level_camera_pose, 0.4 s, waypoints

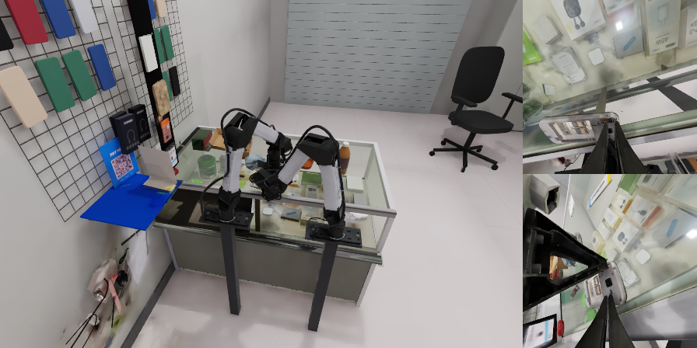R 29 823 1037, -6 58 81, 41 76 -51, 0. L 57 816 1080, -1 100 -1, 86 1 -52, 7. Camera 845, 0 58 81, 100 0 0
R507706509494558581541576449000 L514704520499600499586501448007

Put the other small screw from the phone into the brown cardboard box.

R508707509494560580542574448000 L515703520500600500586500449007
